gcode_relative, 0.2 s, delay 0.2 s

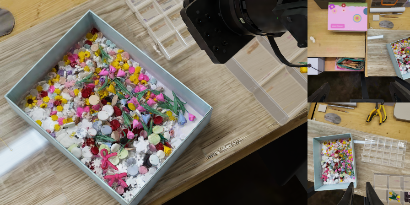R 305 -121 205, 47 18 -86, 23 -97 -7, 21. L 273 278 313, 46 2 -89, 2 -100 -1, 95. Camera 58 74 844, 27 -15 -95, -50 -87 0

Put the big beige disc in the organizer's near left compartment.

T1 G91 G1 X5.4 Y19.6 Z-13.7 A0.4 B-0.6 C1.4 S20.5
